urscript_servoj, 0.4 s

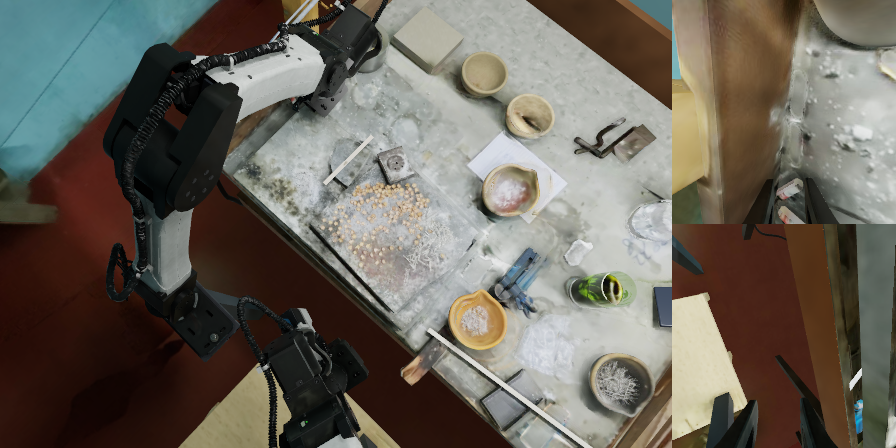R joints 72 82 30 -25 18 -9, 121 -23 -7, 37 11 -92, 92 -20 34, 31. L joints 6 119 81 -37 -25 4, 426 347 20, 19 45 -87, 13 -89 -43, 22. Camera 145 21 740, 17 14 -97, 69 -72 2
servoj([1.2631, 1.4330, 0.5272, -0.4431, 0.3220, -0.1621]) # right
rq_move(172) # right
servoj([0.1033, 2.0797, 1.4113, -0.6440, -0.4379, 0.0760]) # left
rq_move(196) # left

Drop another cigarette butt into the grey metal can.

rq_move(171) # right
servoj([0.0985, 2.1173, 1.4165, -0.6494, -0.4386, 0.0707]) # left
rq_move(199) # left
